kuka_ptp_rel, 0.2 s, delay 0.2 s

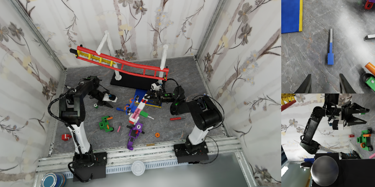R joints 15 98 31 79 -71 106, 277 -64 202, 6 100 5, -10 6 -99, 19. L joints -7 120 85 -65 39 111, 338 162 59, -21 -60 -77, -91 41 -6, 44. Camera -129 -4 961, 50 -3 -86, -10 -99 -2

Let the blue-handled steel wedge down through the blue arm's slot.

R: GRIP(3.9)
L: PTP_REL {A1 0.06, A2 0.11, A3 0.07, A4 -0.04, A5 0.21, A6 0.31}
L: GRIP(43.6)
